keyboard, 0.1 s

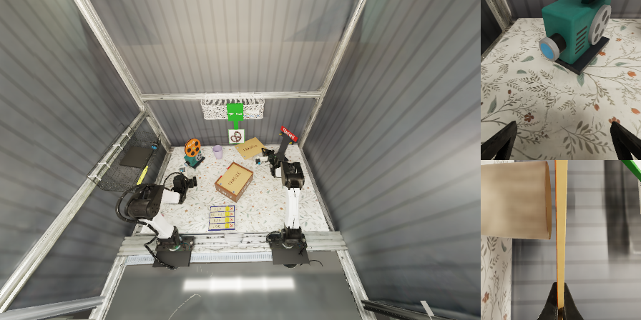R 154 785 735, -51 -1 86, 0 -100 -1, 4. L -392 847 528, -15 48 86, 99 6 14, 94. Camera 901, -2 78 63, 100 2 0

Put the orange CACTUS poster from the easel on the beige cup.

R> f1 x4
